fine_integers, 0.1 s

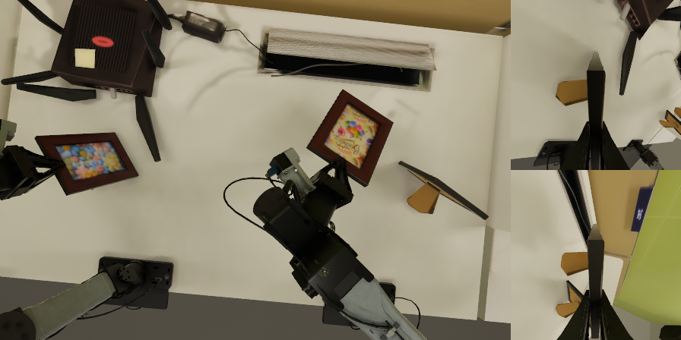R 337 -146 220, 79 -43 -43, 40 -17 90, 13. L 275 435 171, 23 -33 -91, 53 -75 40, 13. Camera 298 25 707, 2 -2 -100, 10 -99 2
33660,-14592,21985,17677,10933,6485,1292,27525,43484,17071,26116,8227,1662,1282

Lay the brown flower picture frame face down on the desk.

33665,-14603,21998,17664,10915,6485,0,26699,41768,19469,26942,7808,1900,0
